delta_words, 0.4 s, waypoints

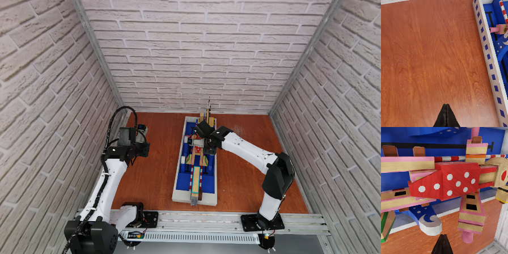R 102 724 454, -1 90 44, 11 -44 89, 0. L -229 679 419, 11 78 62, 98 1 -19, 0. Camera 890, 1 78 63, 100 -1 0

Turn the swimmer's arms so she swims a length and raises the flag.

R right 1 down 33 away 28 tipaway 0 L right 2 up 2 away 2 tipaway 1 cw 1 tipright 1
